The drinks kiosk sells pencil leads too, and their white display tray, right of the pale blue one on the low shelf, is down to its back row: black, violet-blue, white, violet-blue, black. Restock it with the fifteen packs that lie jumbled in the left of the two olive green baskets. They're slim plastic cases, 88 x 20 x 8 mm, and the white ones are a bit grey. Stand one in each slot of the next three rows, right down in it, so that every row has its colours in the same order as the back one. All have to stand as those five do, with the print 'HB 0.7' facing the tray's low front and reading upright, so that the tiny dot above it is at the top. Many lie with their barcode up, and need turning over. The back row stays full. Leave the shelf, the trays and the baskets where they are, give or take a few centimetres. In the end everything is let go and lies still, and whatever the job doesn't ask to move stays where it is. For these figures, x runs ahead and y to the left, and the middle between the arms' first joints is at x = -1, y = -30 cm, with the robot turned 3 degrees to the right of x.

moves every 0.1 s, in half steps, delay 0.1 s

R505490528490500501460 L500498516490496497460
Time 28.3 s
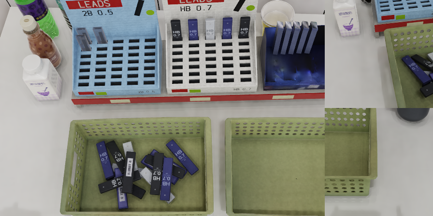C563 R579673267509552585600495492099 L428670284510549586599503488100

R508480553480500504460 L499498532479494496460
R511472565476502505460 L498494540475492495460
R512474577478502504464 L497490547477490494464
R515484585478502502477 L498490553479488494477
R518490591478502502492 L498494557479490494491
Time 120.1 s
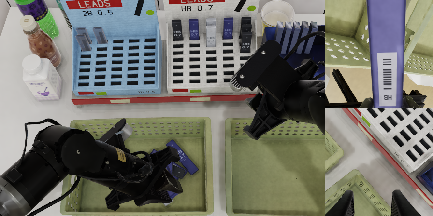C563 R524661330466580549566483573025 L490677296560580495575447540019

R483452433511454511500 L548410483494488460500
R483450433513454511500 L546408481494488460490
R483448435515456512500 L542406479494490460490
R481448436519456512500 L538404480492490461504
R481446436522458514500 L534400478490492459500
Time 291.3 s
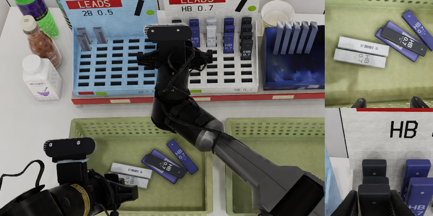C563 R491684381504541591600499496019 L463677300521588544598479495030

R500516500
R500514502
R500514502
R500514500
R500512500
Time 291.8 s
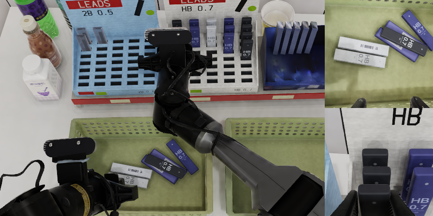C563 R491687381504541591600499496019 L463677300521588544598479495030

R500506500
hold
hold
hold
R500502500500502500514 L501506506500500502540
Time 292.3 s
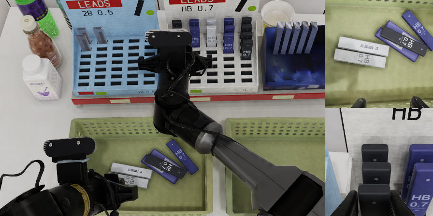C563 R491688381504540591600499496019 L463677300521588544598479495030

R500502500500502500506 L503512510500502504540
R498490480 L503514512503502506540
R496474462 L503516514503502506536
R506458439498502498500 L501516514503502506523
R510444425496502496500 L501514512502502504508
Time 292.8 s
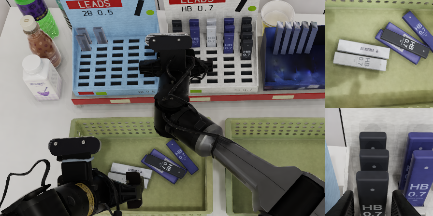C563 R491689378504542591600498496025 L464679302520588544598481493094

R514444426 L499512510
R540462441487504491500 L499512510502502504500
R565484453476504486500 L499514510
R567496465474504485500 L499512510502502504500
R575504466470502485500 L499512510502504504500
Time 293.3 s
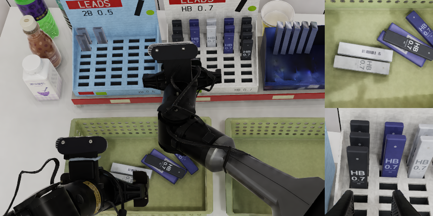C563 R496682366506549587600493497025 L464683303518588544598484492098

R581510463466502483500 L501514512503504506500
R567508469470500487500 L501512510
R566508463468498487500 L499512510
R570512454463494490500 L499514510502502504500
R556508460469494491500 L499512508
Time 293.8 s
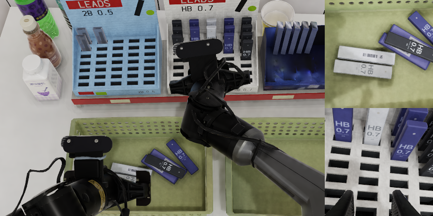C563 R509685360511565576598483501025 L465685305516588545599486491098

R555508454467490493500 L499512510502504504500
R557510446463488494500 L499514510500504504500
R541506453471488495500 L499512508
R540504445470486499500 L499514508500504504500
R543506435466482502500 L499516508503504506500
